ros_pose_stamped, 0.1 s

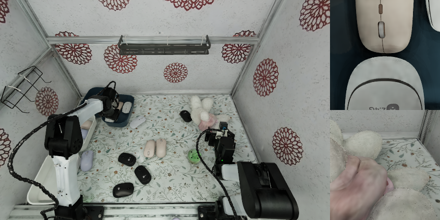R 361 -346 123, 95 -18 -24, -17 -98 7, 91. L 510 271 58, 36 19 -92, -18 -95 -26, 59. Camera -59 -62 796, 64 0 -77, -1 -100 0
right_pose: {position: {x: 0.3612, y: -0.3460, z: 0.1231}, orientation: {x: 0.786, y: -0.048, z: 0.611, w: 0.079}}
right_gripper: {position: 0.0910}
left_pose: {position: {x: 0.5104, y: 0.2715, z: 0.0582}, orientation: {x: -0.972, y: 0.112, z: -0.170, w: 0.116}}
left_gripper: {position: 0.0593}

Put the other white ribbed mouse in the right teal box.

right_pose: {position: {x: 0.3613, y: -0.3461, z: 0.1234}, orientation: {x: 0.786, y: -0.048, z: 0.612, w: 0.079}}
left_pose: {position: {x: 0.5146, y: 0.2739, z: 0.0470}, orientation: {x: -0.972, y: 0.111, z: -0.175, w: 0.113}}
left_gripper: {position: 0.0460}
